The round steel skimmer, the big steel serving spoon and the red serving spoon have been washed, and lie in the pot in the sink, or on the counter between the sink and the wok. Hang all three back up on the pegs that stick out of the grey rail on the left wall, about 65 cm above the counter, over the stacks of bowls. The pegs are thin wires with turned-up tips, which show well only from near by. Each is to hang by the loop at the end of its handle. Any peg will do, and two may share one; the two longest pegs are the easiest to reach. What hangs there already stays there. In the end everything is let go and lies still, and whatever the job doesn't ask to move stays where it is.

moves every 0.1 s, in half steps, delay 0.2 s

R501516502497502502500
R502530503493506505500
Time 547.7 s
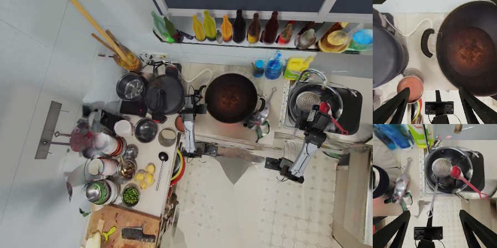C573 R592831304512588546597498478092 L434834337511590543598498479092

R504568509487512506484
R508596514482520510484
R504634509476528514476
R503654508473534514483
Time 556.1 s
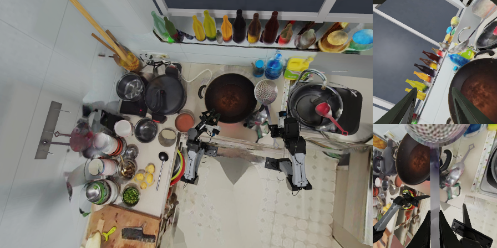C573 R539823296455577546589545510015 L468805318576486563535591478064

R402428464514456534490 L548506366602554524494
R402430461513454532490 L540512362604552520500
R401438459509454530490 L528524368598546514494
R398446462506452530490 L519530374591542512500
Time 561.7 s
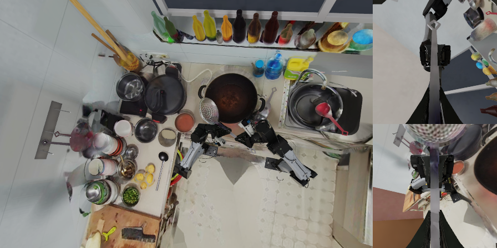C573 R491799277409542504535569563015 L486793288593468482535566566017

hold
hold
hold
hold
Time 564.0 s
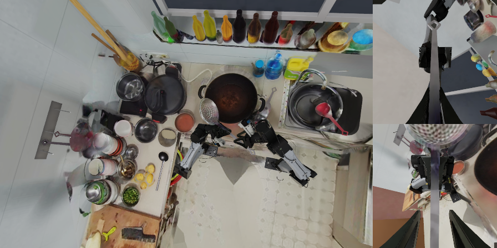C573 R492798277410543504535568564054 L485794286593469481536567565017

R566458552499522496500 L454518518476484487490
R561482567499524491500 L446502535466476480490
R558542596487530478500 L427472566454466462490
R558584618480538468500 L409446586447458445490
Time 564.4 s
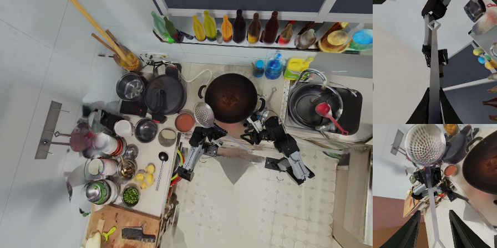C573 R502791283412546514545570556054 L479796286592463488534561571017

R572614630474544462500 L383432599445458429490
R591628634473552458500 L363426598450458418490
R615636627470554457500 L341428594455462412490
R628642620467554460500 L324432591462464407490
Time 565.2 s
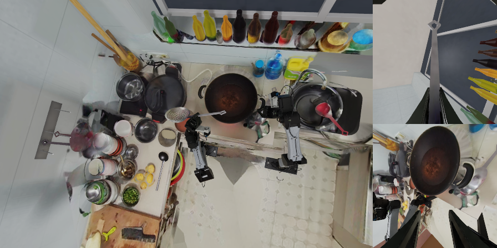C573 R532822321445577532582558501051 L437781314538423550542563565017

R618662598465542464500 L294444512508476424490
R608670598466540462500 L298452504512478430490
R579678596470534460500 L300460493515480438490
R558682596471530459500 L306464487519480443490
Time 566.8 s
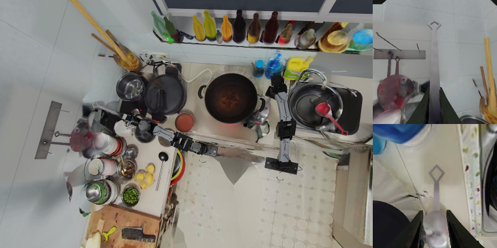C573 R555887361498599515588509454045 L307787321421449534538503593017

R501506502 L499472496506504505490
L499476498505504504490
L499478498503504505490
L499476498503504505490
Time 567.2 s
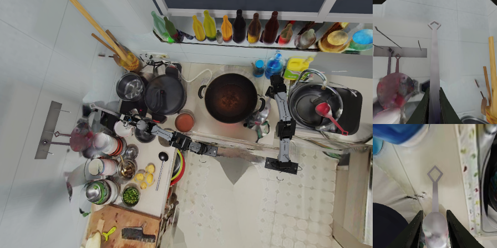C573 R555888361500599515588507454045 L305787320420449533537501593017

L499482498
L500492500
hold
L499502506
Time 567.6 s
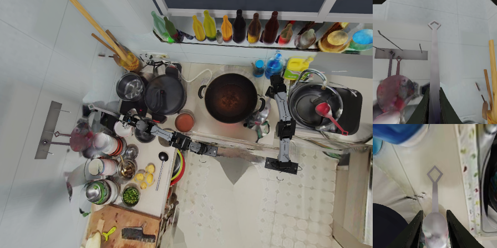C573 R555888362500599515588507454045 L304784319421447531537500593017

L499502506
L501500504
hold
hold
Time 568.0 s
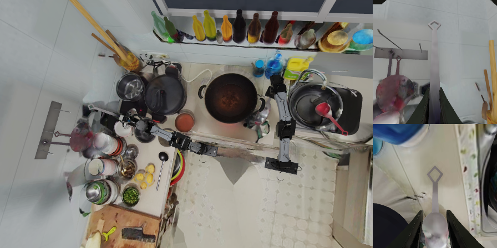C573 R555888362500599515588507454045 L304784320421447532538499593017

hold
hold
hold
L490498497
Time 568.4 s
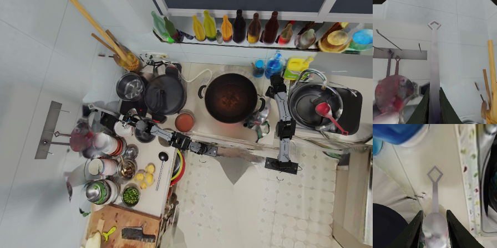C573 R555888362500599515588507454045 L304784320421447532538500592017

L482498495500496500490
L460498491500494500490
L440502488500492500490
L424506482500490500490
L416510478502490499490
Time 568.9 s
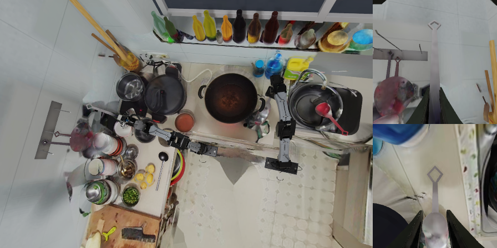C573 R555888362500599515588507454045 L300782320422447531537500593017

L423508478502490499490
L432504479500490500490
L447502481500492500490
L459500483501494502490
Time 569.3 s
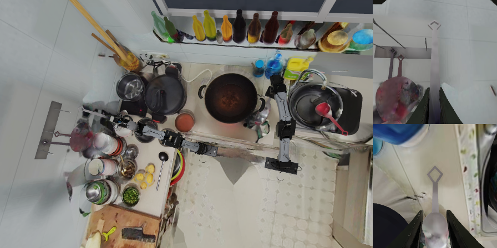C573 R555888362500599515588507454045 L286784316420447527532500595017

L468502486
L476504490500496500490
L487506495
L494504499
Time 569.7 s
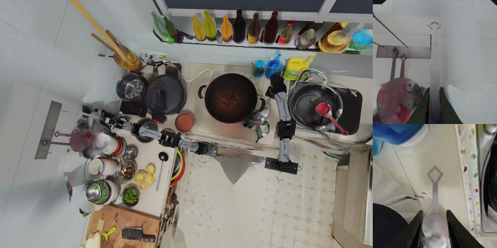C573 R555888362500599515588507454045 L280783314419446525529500596017

L497502500
L497504500
L497504500
L497506500
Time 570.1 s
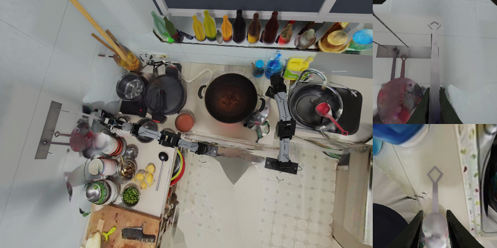C573 R555888362500599515588507454045 L279783313419446524529500596017

L497506500
L497504500
L497504500
hold
hold
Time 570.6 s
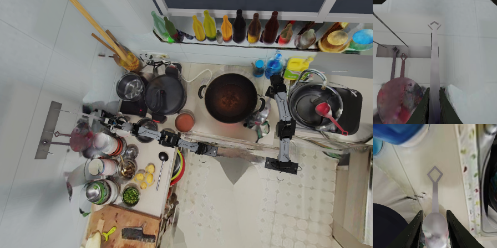C573 R555888362500599515588507454045 L278784314419447524529500596017

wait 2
R498506501 L496498498
R498514501501500502500 L494498499
R497532500 L486498498
R497550492498500504500 L479498498
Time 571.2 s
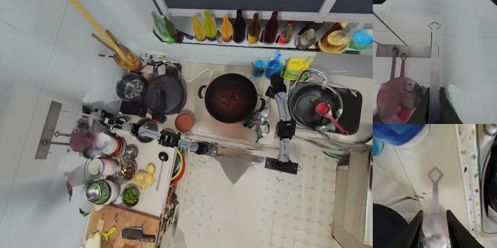C573 R555888363500599516588508454045 L278784314419447524529500596017

R498564480493500505500 L473498497500498500490
R497562478493500505500 L469500497
R495550479494500502500 L468500500
R496538481 L470500502
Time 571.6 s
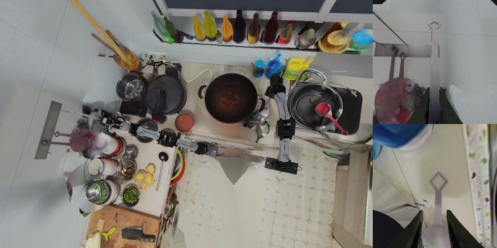C573 R555895365499598520588510454045 L274784314419447524528500596017

R497528482 L470504502
R499524481494500502500 L470506502
R502518482494500502500 L472510502
R501516480493500500500 L474514501
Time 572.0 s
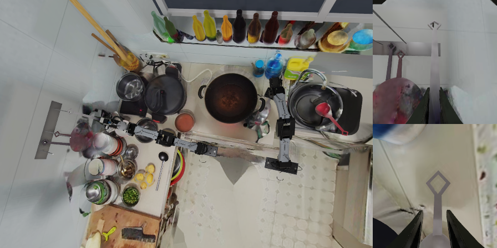C573 R555899365498598520588511455045 L269785315419447524528500596017

R499514481493500500500 L481510501
R499514481493500500500 L487508499
R499514481493500500500 L493502497
R500512483494500502500
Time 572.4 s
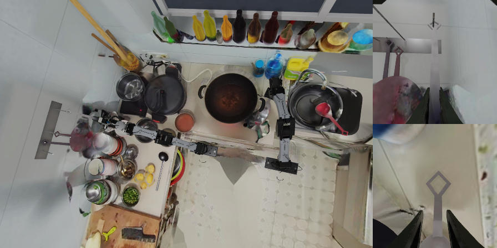C573 R555900365498598520588511455045 L265787316419447523528500596017

R500506490
R498500494
hold
hold
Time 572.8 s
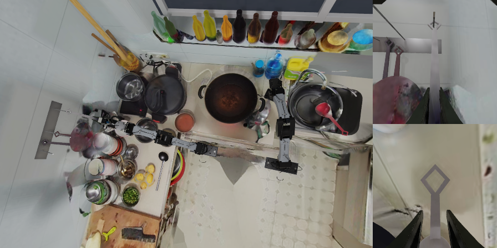C573 R554902363498598517588510454045 L264787316419447523528500596017

hold
hold
R500496500
R500496500
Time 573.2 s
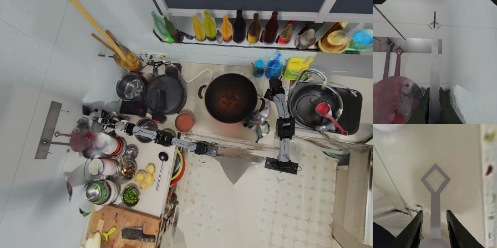C573 R554902362497598517588510454045 L264787315419447523527500596017

hold
R500496500
hold
R500496500500500500460 L501500502500500500540
R500496500500500500460 L501500502500500500540
R501496502502500499479 L501502502500500500532
R501496502502500499485 L500506503500500500505
R501496502500500500485 L500506503
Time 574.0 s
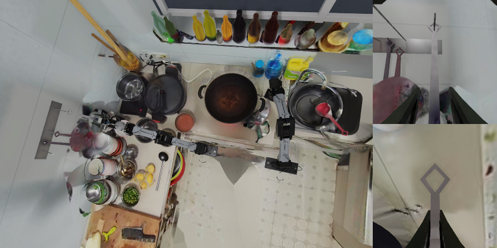C573 R554902362497599517588510454016 L264787315419446523527500596056

R501496502500500500485 L500506503
R501496504 L498506501
R500496503 L500506503
R502488503 L504508499500500497506
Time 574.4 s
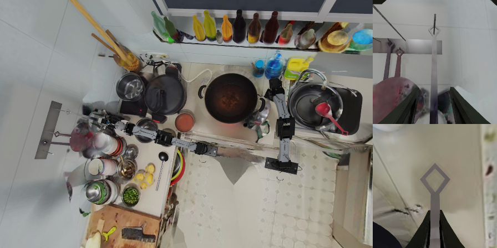C573 R554902362497599517588510454016 L264786315419446523527500596059

R504480502 L510510498500500497506
R514458492 L531510493499500496516
R523434491 L560486485501500502513
R538402478508500501490 L607452489496502508517
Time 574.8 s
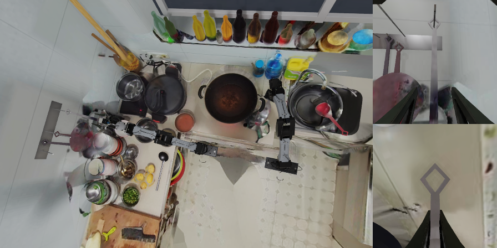C573 R554902361498599515588509454016 L263793315417449523527500596068

R553378468512498504490 L636432495490504510512
R553372453515496507490 L660428523475508510509
R548382440512492514490 L674432554464514511500
R530394435511492519490 L689442585452520512500
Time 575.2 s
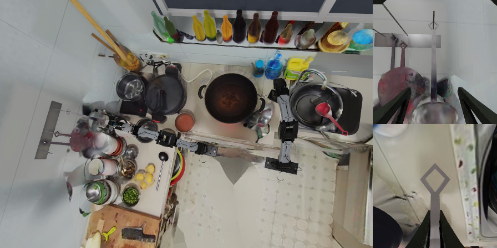C573 R560890356498599516588509454016 L276794313416451525528502596089

R518396439513492522490 L695454598444524515500
R501390456517502525490 L699468596442524518500
R488384469521510527490 L700478587442524521500
R473384499525526529490 L700490580442526526500
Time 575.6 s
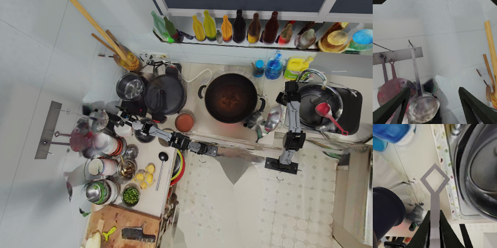C573 R567871346491597521588517456016 L305786325422457545538523589091

R464380525528540529490 L701496574445528529500
R449384556529550531490 L702504566447530532500
R438392568529556531490 L702512559451532534500
R419408579527556535490 L702520549453534538500
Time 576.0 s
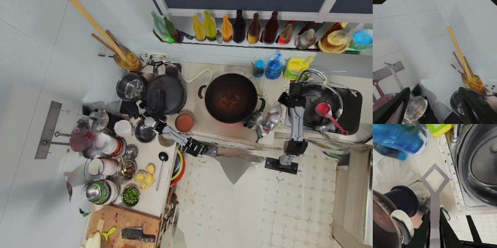C573 R566855345485593533580531449016 L337785338434467568549550571091

R415426588525558536490 L700526541454536539500
R416448593522556536490 L698534532455540541500
R415464591520556535490 L697538523459542543500
R410468585521550537490 L697544513462546546500
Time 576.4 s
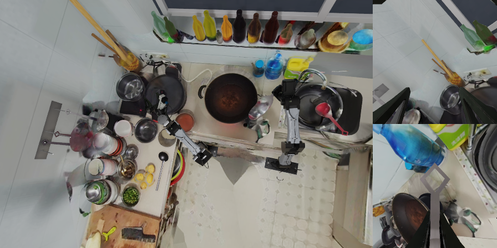C573 R553839356483583553561551440016 L370788347456479587553572544091

R407462580526548538490 L695550507464548547500
R402460569527542539490 L691554498466552548500
R397458562527538539490 L686558490468554549500
R392460551529534538490 L680562482471556552500
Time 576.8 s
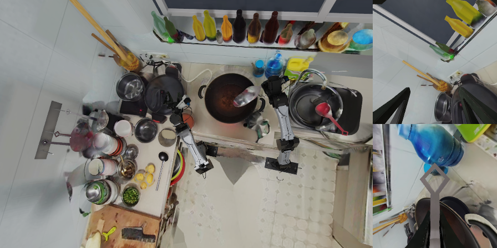C573 R536834369482572567540567438016 L405795351487494599546588511091

R390460545530530540490 L677560474475558552500
R390464528531526537490 L658550468481554550500
R392478512528522537490 L638538464486550546500
R402494496525518532490 L596518470495536538500
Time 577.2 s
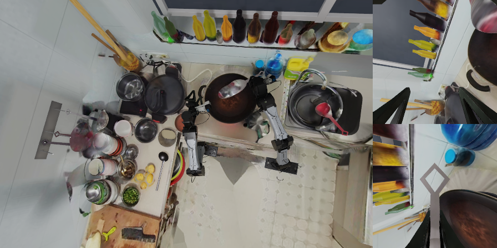C573 R516825376478554581520584450016 L439808348525516595522595478091

R414486482525516529490 L564506477501524529500
R445476477522516524490 L528498488503510518500
R473456475521514520490 L508492494505502511500
R497444482517514517490 L497484495506498505500
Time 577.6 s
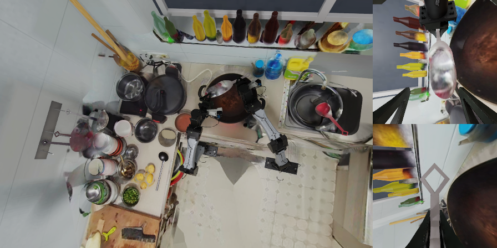C573 R496828376475540588508591460016 L457815344543529585499595468091

R512438489516512516490 L497482495505498504500
R514442492513510515490 L498482494
R511450495512508514490 L498482494
R508456494509506513490 L498488494
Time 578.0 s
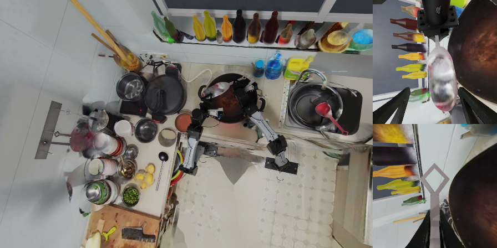C573 R493828374477536590505593464016 L457815344542530586496595469091

R508456494509506513490 L498494497
R507460493508504511490 L498494497
R504470495506504508490 L499496496
R500488497 L500496497
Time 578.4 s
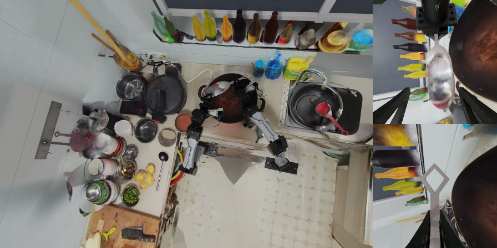C573 R494824373477533592501594467016 L457814344541529586496595470091

R498504501
R495508503
R497508502
R497506502
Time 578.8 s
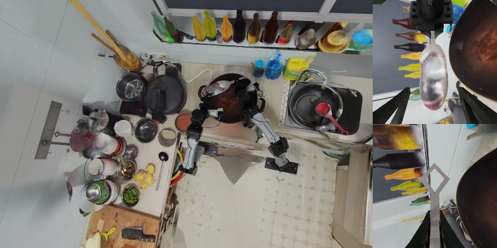C573 R495821373478530593498595469016 L457813343541529586495595470091

R497506502
R497506502
R498506504
R498506504
R498506504
R498506504
R498506504 L501500504
R498506504 L503502508500498497500
R500506503 L508504519
R500504503 L512508531
R500506503 L515518546
R500504503 L519524552498496497500
R500504503 L523528557496496498500
L521536558493496497500
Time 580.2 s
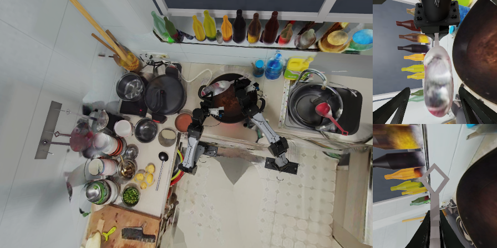C573 R495821373478530593498595469016 L459812347543525587496596474091

L518534551493496497500
L517532545494498499500
L512526535
L508520529
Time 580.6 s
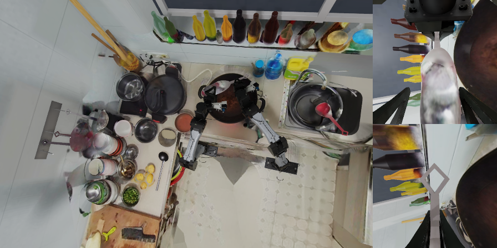C573 R495822373479530593498595469016 L463815355542526587497596472091

L505514518
L502510513
L501508509
L501506509
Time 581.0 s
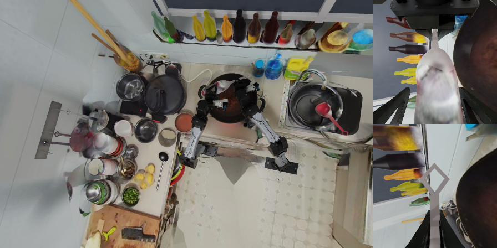C573 R495822373479530593498595469016 L464817358542528586496596471091

L501508509
L501508509
L500508507
L501508504
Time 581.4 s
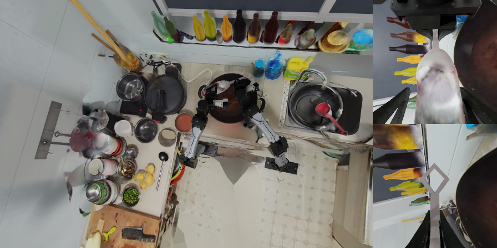C573 R495822373478530593498595469016 L465817359542527587496596472091

L500506503
L498504501
L500504500
L500504500
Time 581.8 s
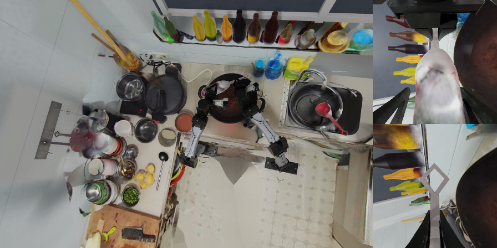C573 R495822373478530593498595469016 L465818359542527587497596471091

L500506500
L500504500
L500506500
L500506500
L500506500
L500506500
L500506500497500500460
L500506500497500500460
L500502500500500500470
L500502500500500500470
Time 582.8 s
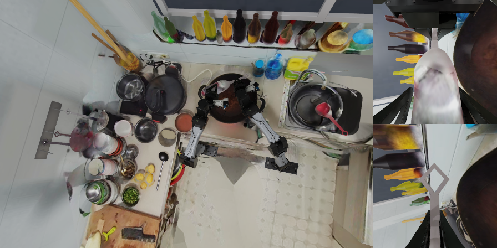C573 R495821373478530593498595469016 L465818359542528587497596471081

L500502500500500500470
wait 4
R499500498500500500540
R499500498500500500540
R500502500499500498527
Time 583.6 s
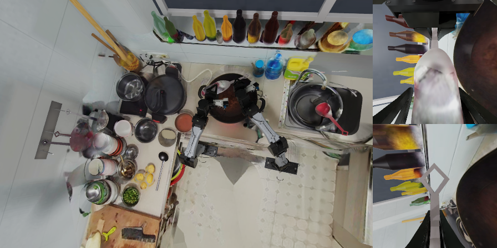C573 R495821373478530593498595469022 L465818359542528587497596471081

R499506498 L499486498
R499506498 L498484497
R500510500 L498484497
R502504486 L498484497
